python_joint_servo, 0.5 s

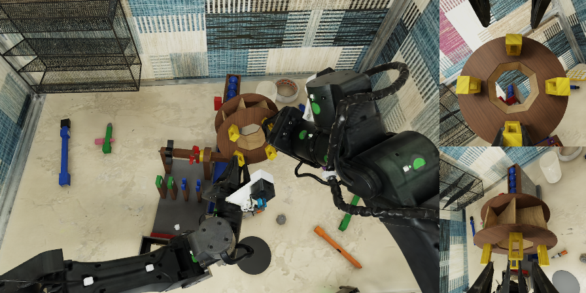R joints 25 77 102 -67 -2 48, 306 -159 366, 65 33 -69, -18 -81 -56, 42. L joints -71 104 60 50 -56 39, 292 -93 267, 97 -25 5, -19 -81 -55, 17. Camera 19 -46 827, 49 -2 -87, -5 -100 -1
right.servo_j([0.432, 1.340, 1.775, -1.177, -0.033, 0.842])
right.gripper.move(0.042)
left.servo_j([-1.236, 1.815, 1.056, 0.874, -0.975, 0.682])
left.gripper.move(0.017)

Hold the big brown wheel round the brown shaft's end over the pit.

right.servo_j([0.434, 1.365, 1.715, -1.101, -0.032, 0.844])
right.gripper.move(0.041)
left.servo_j([-1.236, 1.815, 1.055, 0.873, -0.975, 0.682])
left.gripper.move(0.000)
